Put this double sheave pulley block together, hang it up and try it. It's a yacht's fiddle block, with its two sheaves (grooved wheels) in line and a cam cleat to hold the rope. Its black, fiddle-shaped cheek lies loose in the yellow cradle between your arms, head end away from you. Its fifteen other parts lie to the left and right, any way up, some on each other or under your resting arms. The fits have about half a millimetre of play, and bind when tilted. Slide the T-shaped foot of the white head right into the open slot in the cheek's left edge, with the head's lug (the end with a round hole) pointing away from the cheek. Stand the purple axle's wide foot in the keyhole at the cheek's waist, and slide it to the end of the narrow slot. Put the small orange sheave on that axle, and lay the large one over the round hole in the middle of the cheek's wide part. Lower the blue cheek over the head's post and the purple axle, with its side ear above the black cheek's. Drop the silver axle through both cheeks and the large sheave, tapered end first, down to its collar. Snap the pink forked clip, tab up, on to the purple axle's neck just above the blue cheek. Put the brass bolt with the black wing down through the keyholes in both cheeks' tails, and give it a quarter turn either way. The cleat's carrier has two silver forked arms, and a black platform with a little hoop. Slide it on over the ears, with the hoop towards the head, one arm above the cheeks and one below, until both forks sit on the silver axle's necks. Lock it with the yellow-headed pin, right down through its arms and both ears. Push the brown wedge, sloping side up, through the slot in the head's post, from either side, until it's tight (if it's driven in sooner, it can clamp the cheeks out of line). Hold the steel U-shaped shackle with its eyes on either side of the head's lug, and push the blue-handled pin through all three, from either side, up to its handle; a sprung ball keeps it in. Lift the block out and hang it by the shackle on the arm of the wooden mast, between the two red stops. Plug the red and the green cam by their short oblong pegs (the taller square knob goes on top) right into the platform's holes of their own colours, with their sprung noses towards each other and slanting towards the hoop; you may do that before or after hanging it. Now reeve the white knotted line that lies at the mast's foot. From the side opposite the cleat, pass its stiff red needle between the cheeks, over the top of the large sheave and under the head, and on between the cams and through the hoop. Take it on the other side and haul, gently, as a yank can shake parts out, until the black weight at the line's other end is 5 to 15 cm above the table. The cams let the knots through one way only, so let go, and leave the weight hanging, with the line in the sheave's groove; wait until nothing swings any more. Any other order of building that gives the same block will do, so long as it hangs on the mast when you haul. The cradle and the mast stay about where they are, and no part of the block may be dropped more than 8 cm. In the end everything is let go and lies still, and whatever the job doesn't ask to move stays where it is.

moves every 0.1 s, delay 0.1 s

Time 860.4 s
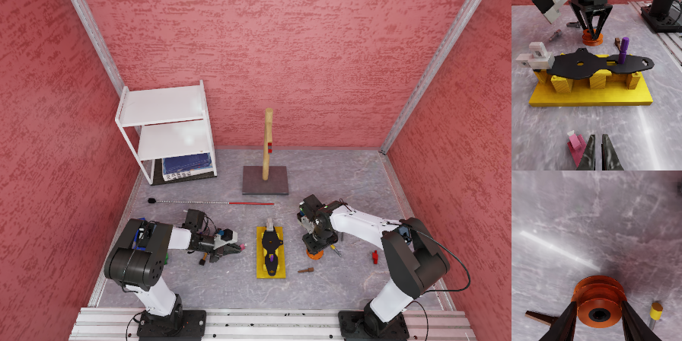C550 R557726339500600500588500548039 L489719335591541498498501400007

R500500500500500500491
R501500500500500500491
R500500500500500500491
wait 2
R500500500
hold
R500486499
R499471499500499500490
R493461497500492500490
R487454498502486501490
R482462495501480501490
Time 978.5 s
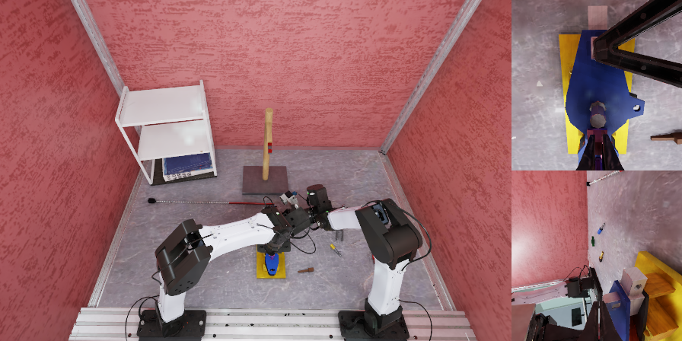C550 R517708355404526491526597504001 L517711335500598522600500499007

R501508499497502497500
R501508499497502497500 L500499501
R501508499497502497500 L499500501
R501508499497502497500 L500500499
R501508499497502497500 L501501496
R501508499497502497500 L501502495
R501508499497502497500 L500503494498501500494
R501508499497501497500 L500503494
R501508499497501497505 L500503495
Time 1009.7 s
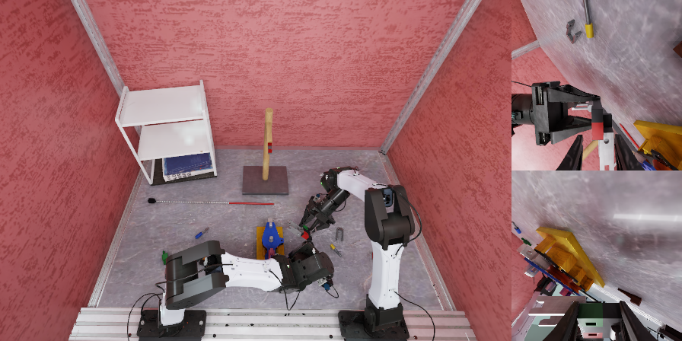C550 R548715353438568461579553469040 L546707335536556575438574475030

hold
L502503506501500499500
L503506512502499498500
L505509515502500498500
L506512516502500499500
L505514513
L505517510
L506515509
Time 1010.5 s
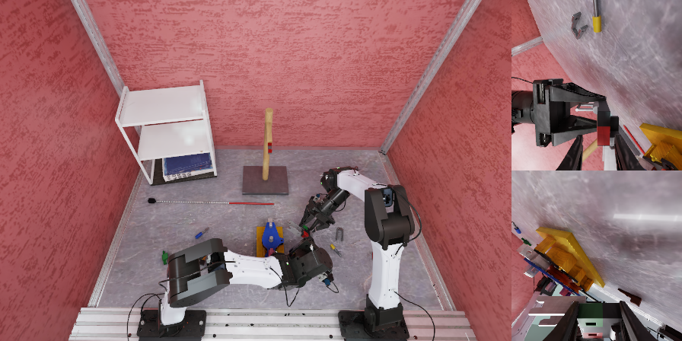C550 R548715353438568460579553469040 L547707339537553576440577476030

L507515509
L507515510
L509513510
L510512510
L510509509
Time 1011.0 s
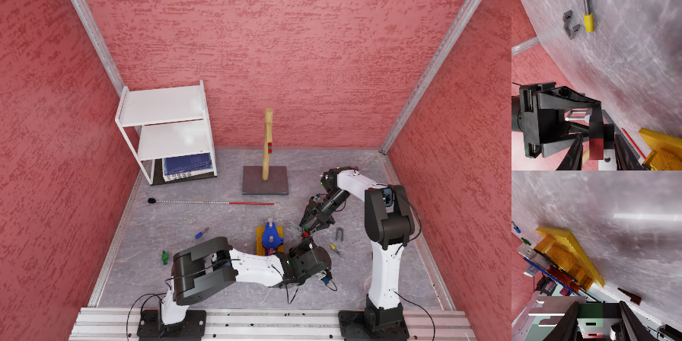C550 R548715353439568460579553469040 L547711341536554576439575476030

L510506507
L509503506
L509503505
L509504505
L508504505
L508504505
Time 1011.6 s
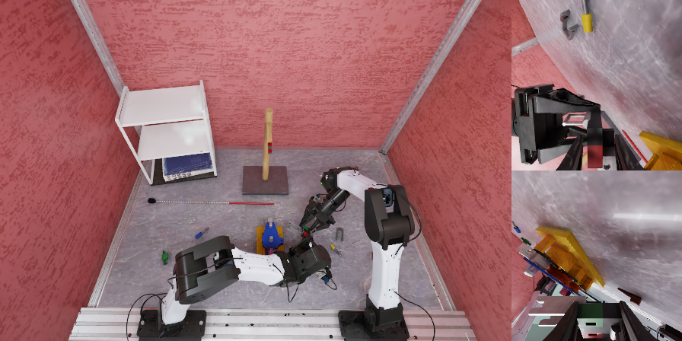C550 R548715353439568460579553469040 L548712342537554576439576476030

L506504504
L504503502
L502501500
hold
hold
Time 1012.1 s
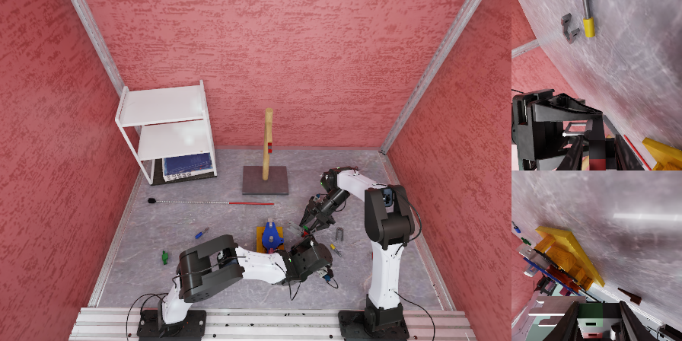C550 R548715353439568460579553469040 L550713343537554576439576476030

hold
L500500500501500500477
L500500500501500500477
L500500500501500500489
L500499500501500500494
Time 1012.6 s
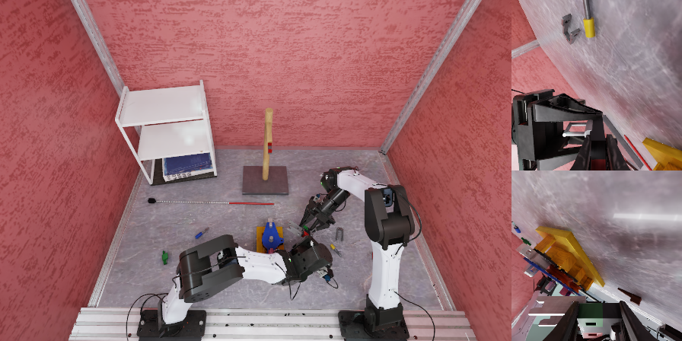C550 R548715353439568460579553469040 L550713343537554576439576476014

L500500500501500500494
L500499500501500499494
hold
hold
hold
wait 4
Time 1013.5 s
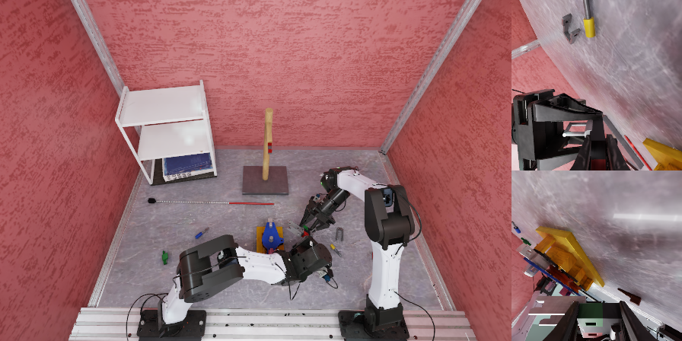C550 R548715353439568460579553469040 L550713343538553576439576477014

hold
R500500499500500500514
R500500499500500500509
R500500500500500500506
L498502499
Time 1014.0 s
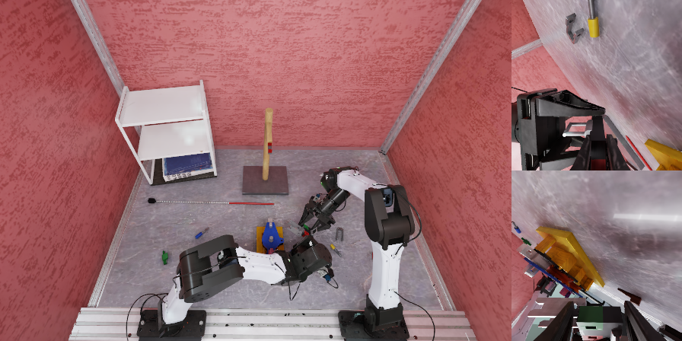C550 R548715353438568460579553469049 L550712343539552576441577477014

L498502499
L498502499
L498502500
R505497502 L498502500
R509493504500501500500 L498502500
R513489507 L498502499
R515486509 L498502499
R524484509504501498500 L499502499
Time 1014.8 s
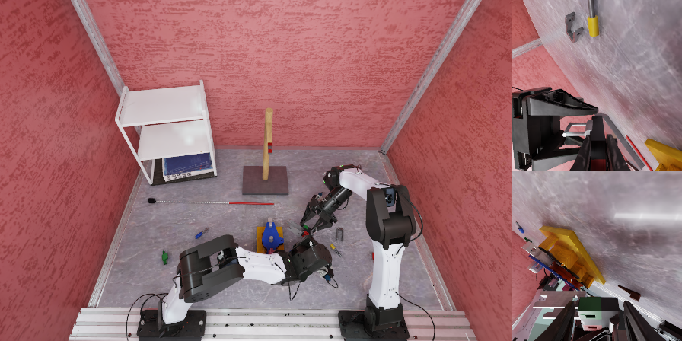C550 R550712355437567462578554467049 L550712343538552576440577477014

R533483506507501497500
R531487502507501496500
R536484500512501495500 L502491501494499498490
R539483497516502493500 L504482501488498496490
R540486496516502492500 L507475501485499494490
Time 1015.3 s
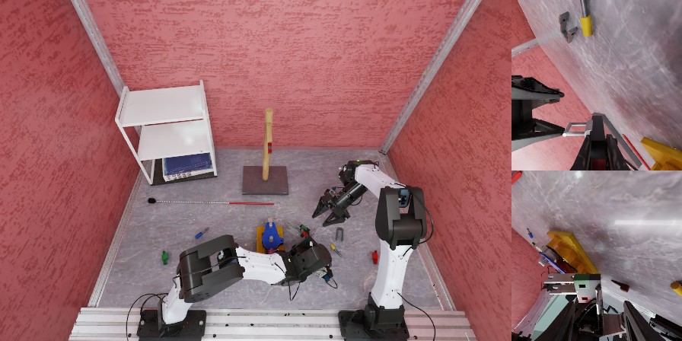C550 R561708357436570468577554465049 L549713343536555575439575475014

R544488500519503491500 L508468502483498491490
R546491504520504489500 L505468500481497490490
R543494503519503489500 L504471498482497491490
R544491503520503487500 L503473496480496490490
R544490502522502485500 L501476495477495490490
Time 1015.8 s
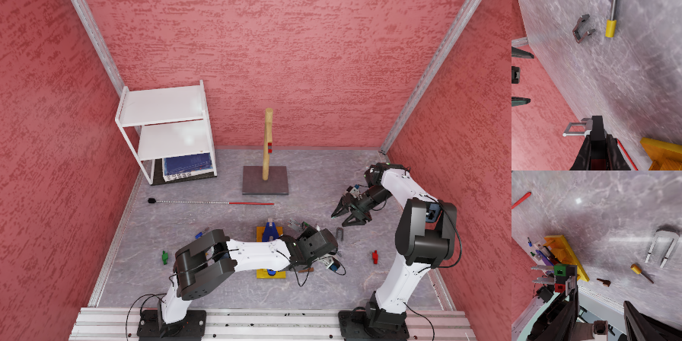C550 R578702355441580488578553468049 L551707344536568564447571455014

R536492502518501486500 L501478495481497492490
R532490498520498484500 L501479495480495491490
R530490495521497482500 L501481493478494491490
R526488489522495480500 L502482494475492491490
R524485489524494478500 L503484495473491491490
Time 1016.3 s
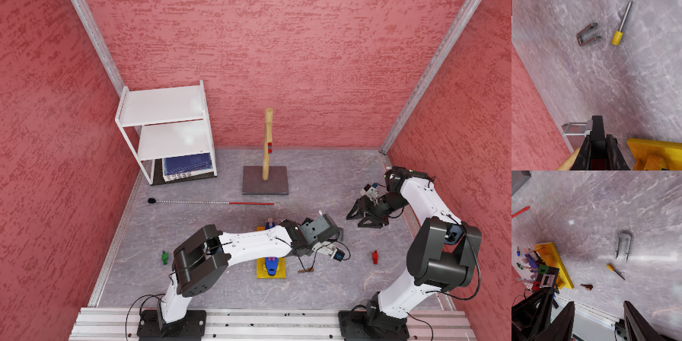C550 R588697350454588505586546477049 L551701344537578550458562434014

R519486489524492478500 L502492494472490493490
R514488489523490477500 L501502492470490495490
R511488489522490477481 L500509489470489497490
R510487490523490477481 L500509489470489497490
R510486490523490478490 L501510489470488497490
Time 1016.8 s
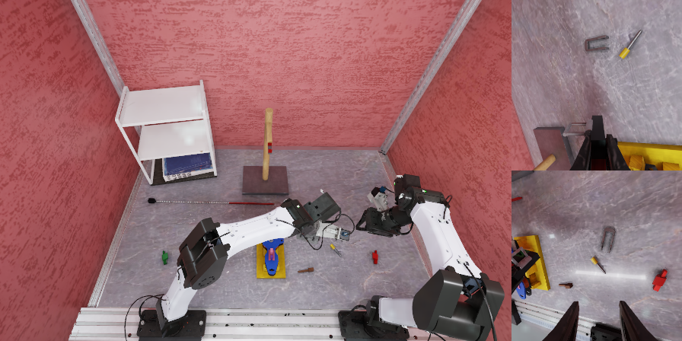C550 R590692341470593520595531493036 L553698346537587533473545415014

R511485490523491478500 L501511490470487497490
R510483491523491478500 L501516490471487497490
R510483491523491478500 L500519489473488498490
R510487499518494483500 L500514488480493498490
R510492506513498488500 L501513489483494498490
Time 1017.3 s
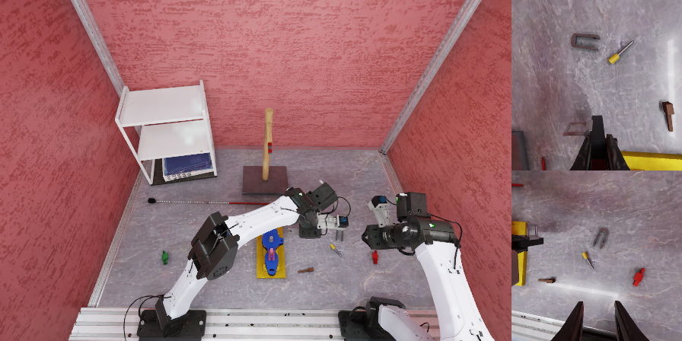C550 R590686331487590541599508513031 L552704345534593512492515401014

R510496512508500492500 L502511491485495497490
R508498513506500494500 L502511493487496497490
R507497513507501495500 L501512495490498498490
R507495513508501495500 L500511495492499498490
R506496512507501496500 L500512494494501498490
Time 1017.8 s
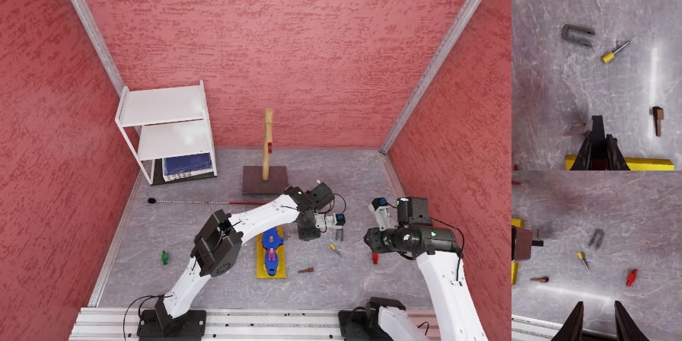C550 R591686331490590542599504514031 L552707344535593505499506400014

R504495510506500498500 L499513494495501498490
R502496506504500499500 L500511496496501498490
R501497503 L501508497496501497490
L502503498497501496490
L502502498497502497490
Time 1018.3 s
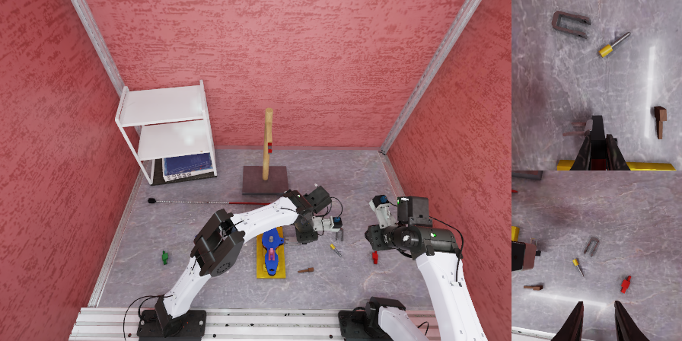C550 R592685334493588547599501514031 L551712344534594503500503400014

L503499497497502497490
L504496497497502497490
L504496497497502497490
L504496497497502497490
L503496498498502497490
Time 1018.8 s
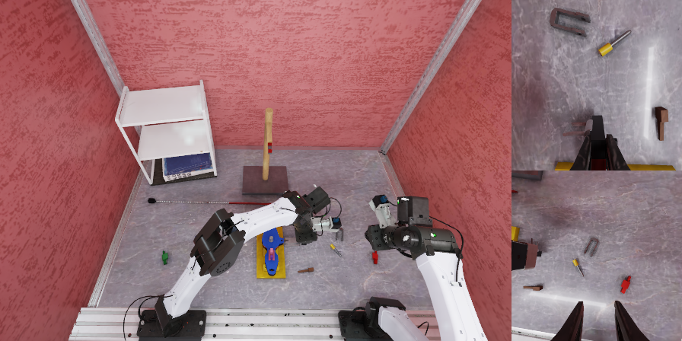C550 R592685334493588547599501514031 L551713343535594502499502400014

L502497499
L502497499
L502497500
L501498500
L501498500
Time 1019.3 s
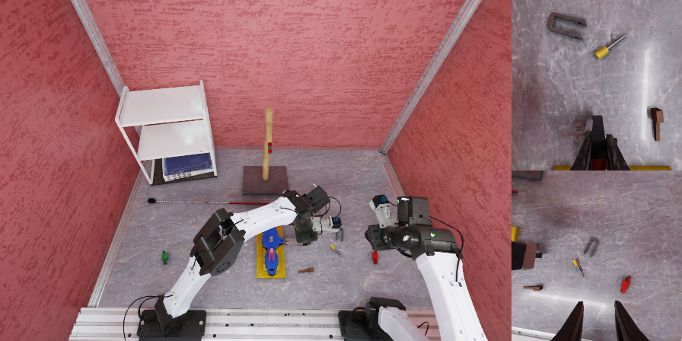C550 R592685334493588547599501514031 L551713343536593499499500400014

L501498501
L500498501
hold
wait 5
R489500491503495499500
R477500481505490498500
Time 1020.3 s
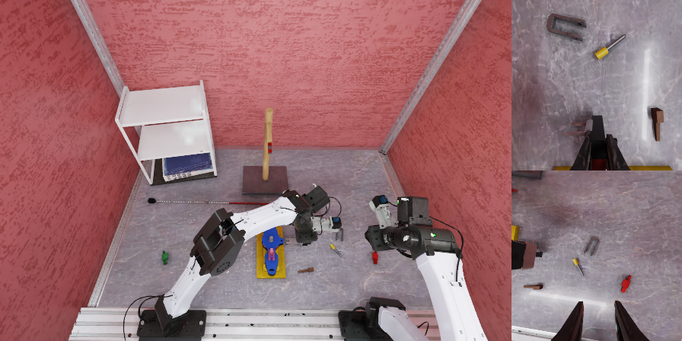C550 R592685333493588547599500514031 L551713343536593500498500400014

R472501475505488497500
R469505473505486498500
R469510476505486498500
R480513484502492499500
R479512489504492500500
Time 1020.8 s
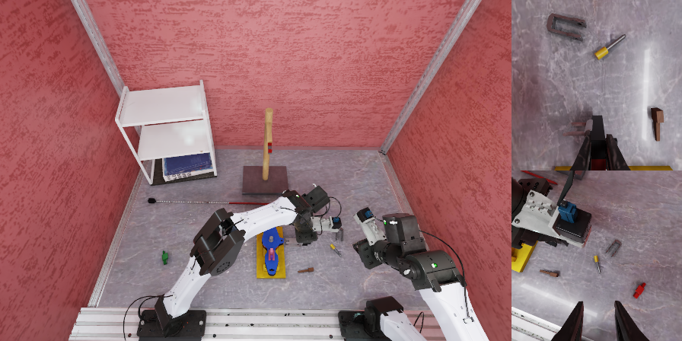C550 R577685323481583553591494541031 L551713343536593500498500400014

R477511492506491500500
R465512490509485502500
R461510493511484505500
R475505501509493505500
R473504504509495507500
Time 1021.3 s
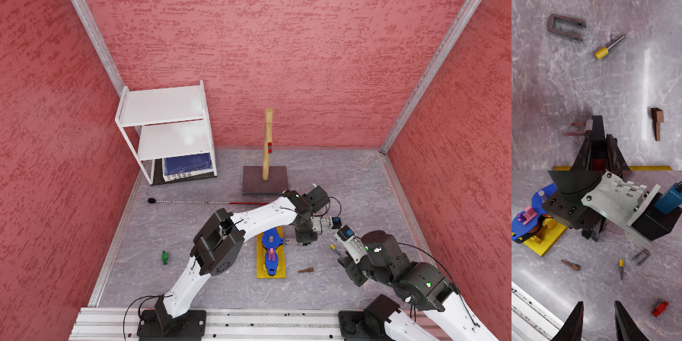C550 R565690317469580552578491561031 L551713343536593500498500400014

R467503504510494509500
R465505501510493509500
R462504505510496511500
R459502510510499513500
R454503512509500515500
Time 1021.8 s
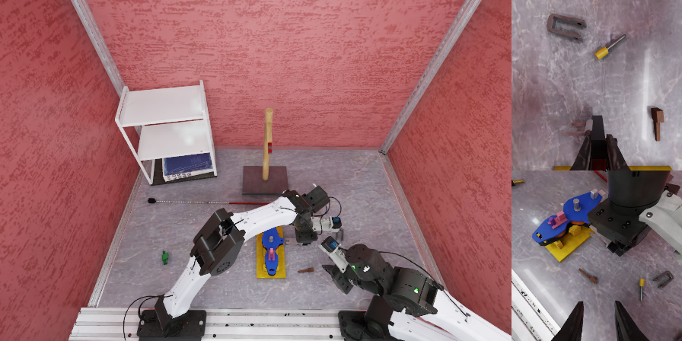C550 R553694315457573553570490571031 L551713343536593500498500400014

R451504511508501515486
R450502511508502516486
R448500510508502518492
R449499511507504518489
R449499512506505519489
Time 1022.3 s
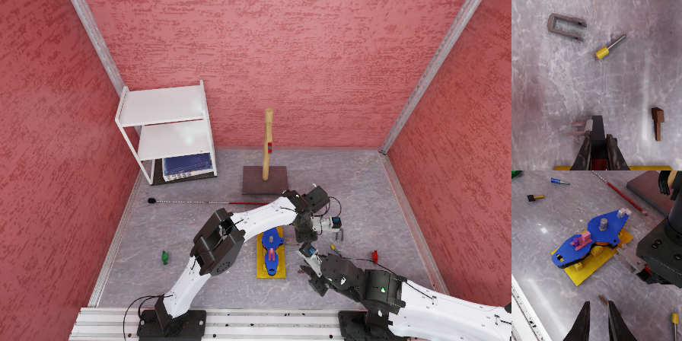C550 R538700316450567554567491574014 L551713343536593500498500400014

R453497512506505518500
R459496512505505518500
R465493511505505517500
R470491509504505516500
R476493507503505513500
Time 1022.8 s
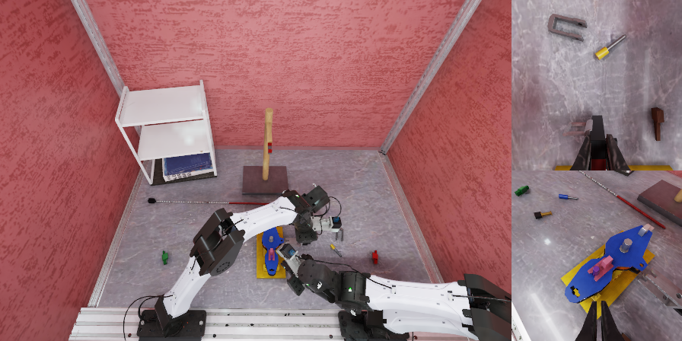C550 R522706319444560557569495572004 L551713343536593500498501400014

R483496506503504511500
R489498505502504509500
R493500504502503508500
R495503502501503507500
R497505502501503506500
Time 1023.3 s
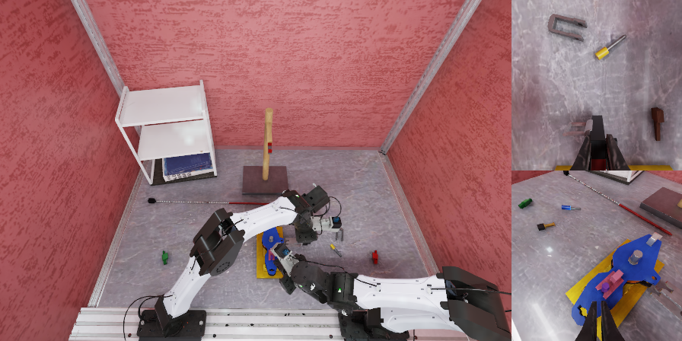C550 R518707321443557559570497571004 L551713343536593500498501400014

R497505501501502506500
R497502501501502505500
R497499501501502505500
R498497501501502505500
R498497501501502505500
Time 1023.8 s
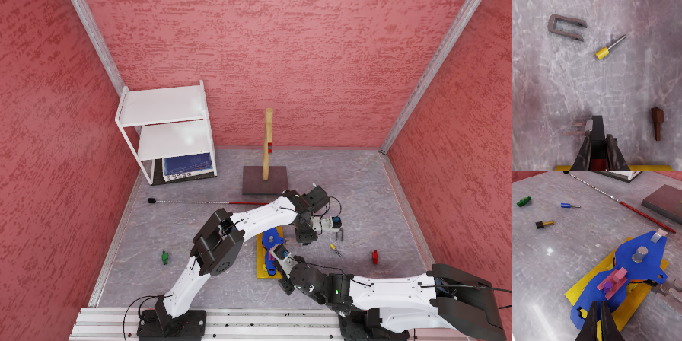C550 R517709321442556559570498571004 L551713343536593500498501400014

R499498501501502504500
R500499501501502504500
R500499501500502503500
hold
hold
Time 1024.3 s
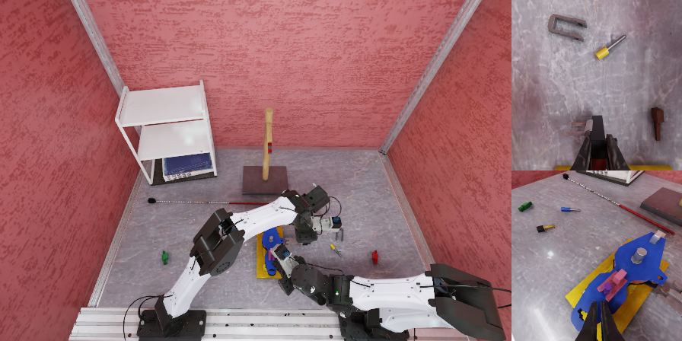C550 R517709321441554561571499570004 L551713343536593500498501400014

hold
R501504501
R502508503500501499500
R502509503
R501507502
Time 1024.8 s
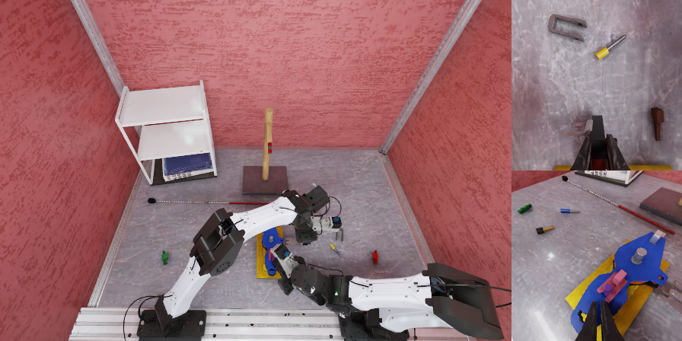C550 R517710321441553561572500569004 L551713343536593500498501400014

R501504502
R501504502
R502505501
R503505501499500499500
R504506500
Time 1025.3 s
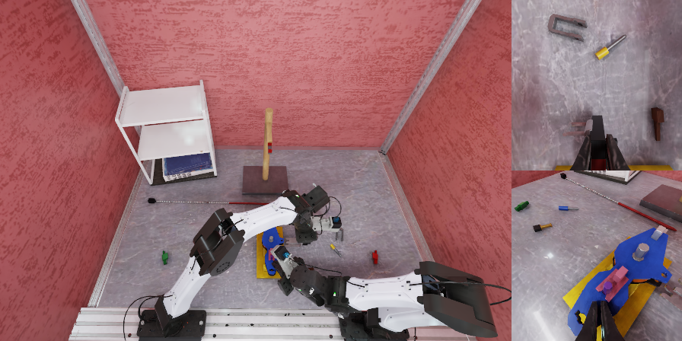C550 R517712321441553561572500569004 L551713343536593500498501400014

R505507500498500496500
R505509498498499496500
R506511498498499495500
R506510498498499495500
R506511498498499495500
R506511499498499495500
R506511499498499495500
R506510498498499495500
R506510498498499495500
R506510497498499495500
R505510497498499495500
R505510497498499495500
R505510497498499495500
R505510497498499495500
R505508498498499496500
R505508498498500496500
R505508498499500496500
R504508498499500496500
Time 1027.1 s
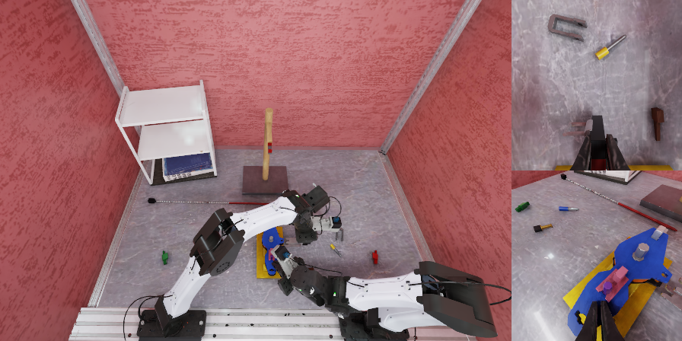C550 R517712321441553561572501569004 L551713343536593500498501400014

R505507499499500496500
R505507499499500496500
R504507498499500497500
R504507498499500497500
R504507499499500497500
R505507499499500497500
R504507498499500497500
R504507499499500497500 L500500498
R504507499499500497500 L500499496501501501490
R504507499499500497500 L498498496
R504507499499500497500 L497498497
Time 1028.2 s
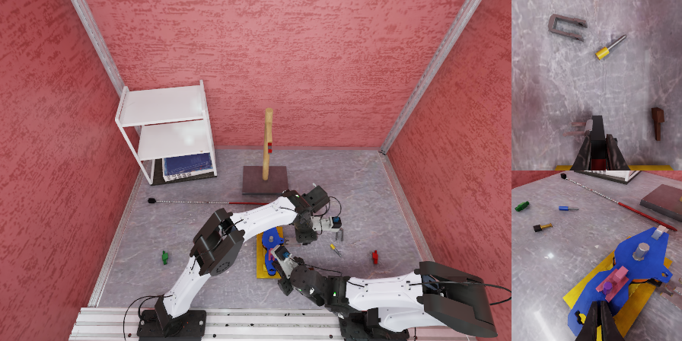C550 R517712321441553561572500569004 L551713343536593500498501400014

R504507498499500497500 L497498497
R504507498499500497500 L497500496
R504507499499500497500 L497503496
R504507499499500497500 L497504496
R504507498499500497500 L497504496
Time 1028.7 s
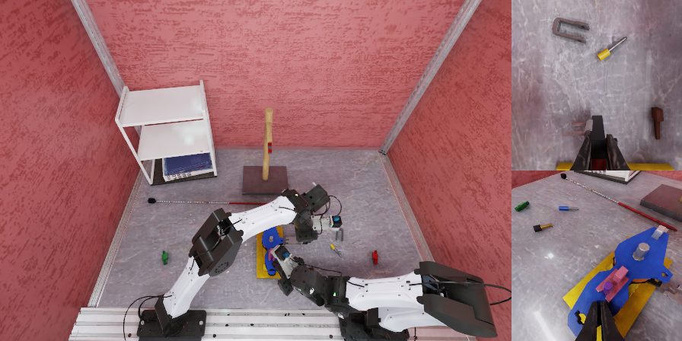C550 R517712321441553561572500569004 L551711343537593501499502400014

R504507499499500497500 L497504496
R504507499499500497500 L497504497
R504507499499500497500 L497504497
R504507498499500497500 L497503498
R504507499499500497500 L498502498
R504507498499500497500
R504507499499500497500
